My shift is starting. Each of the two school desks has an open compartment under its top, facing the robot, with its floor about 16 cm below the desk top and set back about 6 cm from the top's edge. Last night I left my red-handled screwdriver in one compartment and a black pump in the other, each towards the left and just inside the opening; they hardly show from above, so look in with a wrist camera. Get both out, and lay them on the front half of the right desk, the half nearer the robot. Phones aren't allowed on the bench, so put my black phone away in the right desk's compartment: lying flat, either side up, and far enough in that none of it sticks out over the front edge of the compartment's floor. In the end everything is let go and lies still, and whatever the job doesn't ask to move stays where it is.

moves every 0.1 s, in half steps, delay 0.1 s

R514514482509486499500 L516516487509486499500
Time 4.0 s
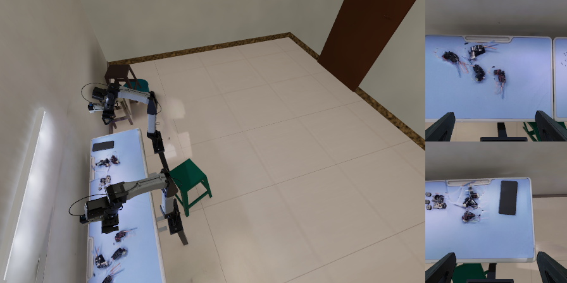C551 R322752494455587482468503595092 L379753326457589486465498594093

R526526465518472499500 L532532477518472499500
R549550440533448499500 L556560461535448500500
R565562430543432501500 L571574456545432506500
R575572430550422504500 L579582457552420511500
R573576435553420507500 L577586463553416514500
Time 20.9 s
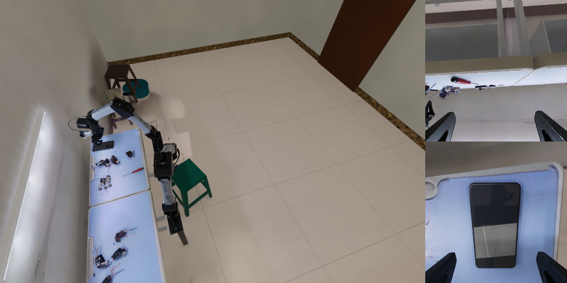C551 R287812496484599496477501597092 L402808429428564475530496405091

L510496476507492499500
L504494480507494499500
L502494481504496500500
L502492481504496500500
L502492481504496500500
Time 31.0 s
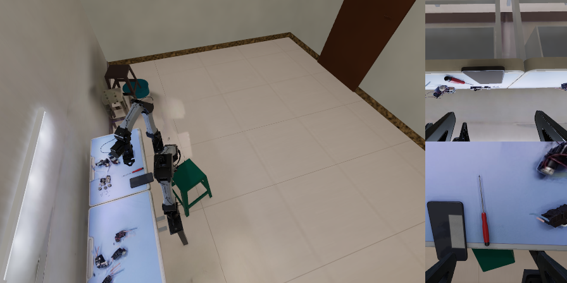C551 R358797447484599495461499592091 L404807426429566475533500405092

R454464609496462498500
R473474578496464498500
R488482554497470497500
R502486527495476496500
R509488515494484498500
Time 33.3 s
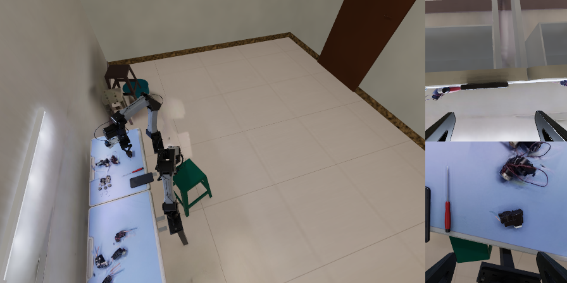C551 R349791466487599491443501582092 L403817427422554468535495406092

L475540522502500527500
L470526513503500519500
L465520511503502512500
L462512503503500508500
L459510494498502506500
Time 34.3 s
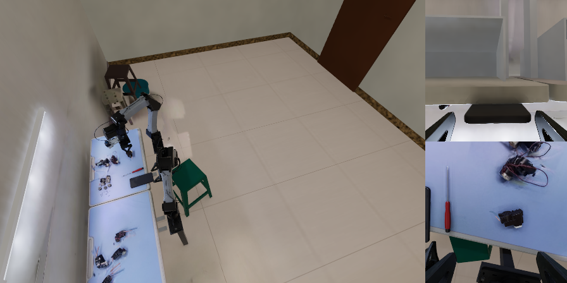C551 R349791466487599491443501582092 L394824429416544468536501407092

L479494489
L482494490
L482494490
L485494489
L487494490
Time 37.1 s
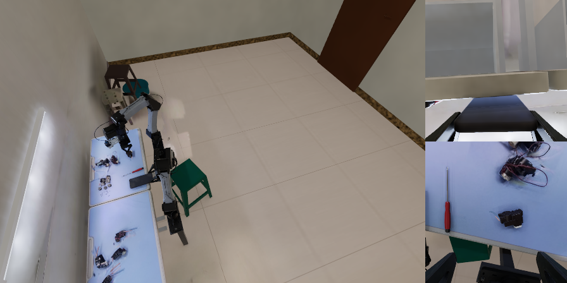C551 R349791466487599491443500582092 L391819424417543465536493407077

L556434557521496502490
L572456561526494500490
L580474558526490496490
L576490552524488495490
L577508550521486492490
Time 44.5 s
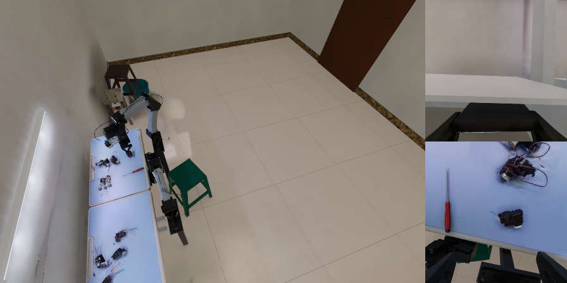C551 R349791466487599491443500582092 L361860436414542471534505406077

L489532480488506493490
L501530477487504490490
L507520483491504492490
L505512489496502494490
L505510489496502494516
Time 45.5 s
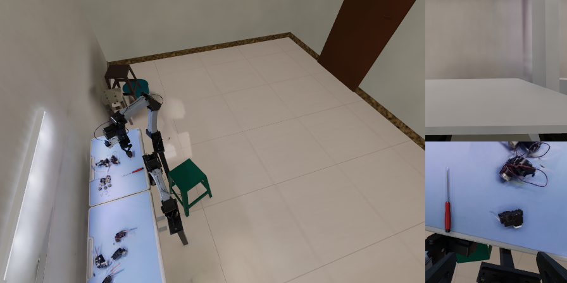C551 R349791466487599491443500582092 L358863434414542470533500405092

L505492498
L504474500
L505460504
L503450514506502501500
L502448525509502504500
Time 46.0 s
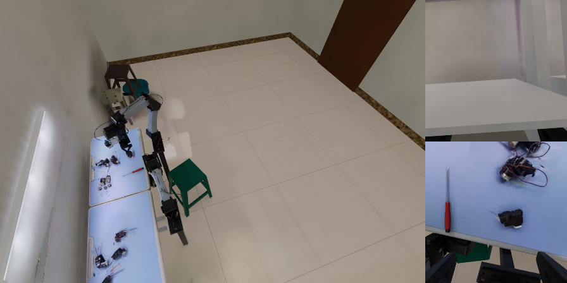C551 R349791466487599491443500582092 L359863431416543468532495406092

L505454528511502505500
L518460529512500503500
L532462533512500503500
L555458545518500494500
L564454553525500491500
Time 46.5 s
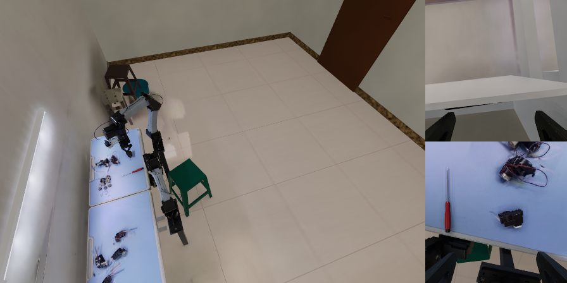C551 R349791466487599491443500582092 L363859429417545466532489406092

L545456558533498494500
L539460558535496495500
L540466545528496490500
L541470546526498489500
L538468549525498491500
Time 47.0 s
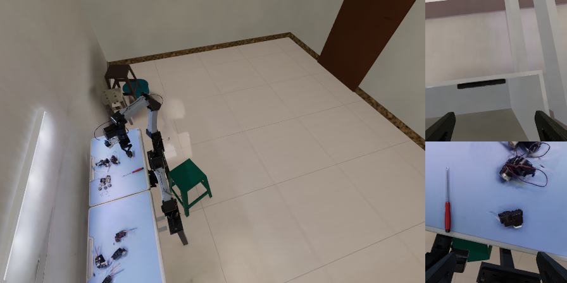C551 R349791466487599491443500582092 L373856432421552468532490406092

L528470542522498494500
L524474541521498496500
L520472541521498496500
L521470542519500495500
L521468544519500495500
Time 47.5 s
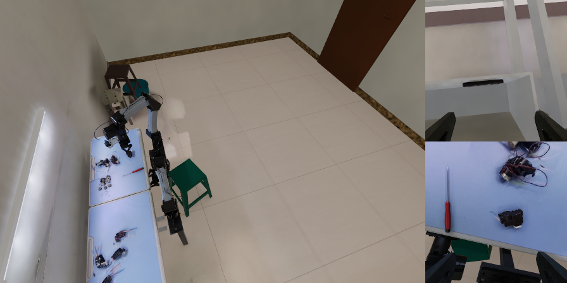C551 R349791466487599491443500582092 L379855433425558469533492406092

L521470542519500497500
L521472542519500497500
L516472539519500497500
L510472539518500499500
L506472537517500501500
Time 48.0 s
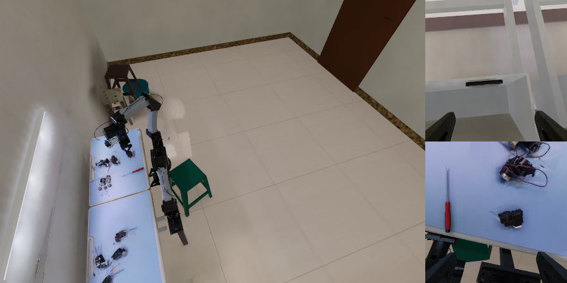C551 R349791466487599491443500582092 L382854434426561470533493406092

L505474535514500502500
L505476535514500502500
L505476535514500502500
L503478534514500502500
L501484524510500502500
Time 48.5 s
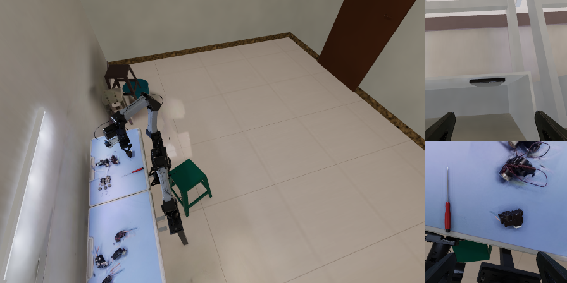C551 R349791466487599491443500582092 L382852437426562472533496406092

L500492511
hold
hold
hold
hold
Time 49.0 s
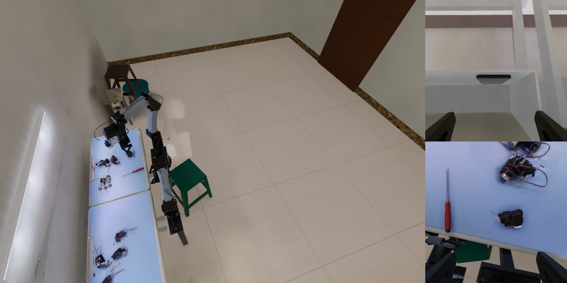C551 R349791466487599491443500582092 L382851439426562474533500406092

hold
hold
hold
hold
hold
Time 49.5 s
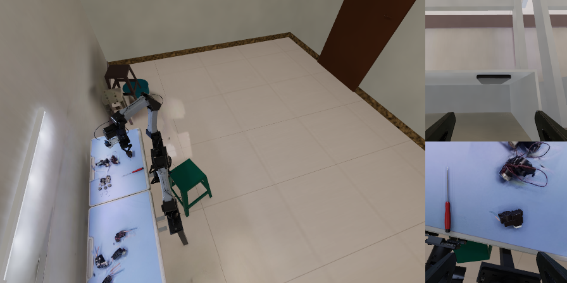C551 R349791466487599491443500582092 L382851439426562474533500406092

hold
hold
hold
hold
hold
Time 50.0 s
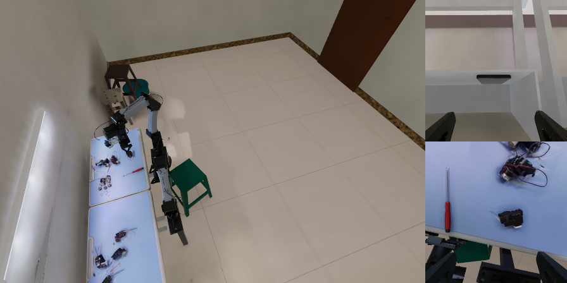C551 R349791466487599491443500582092 L382851439426562474533500406092

done
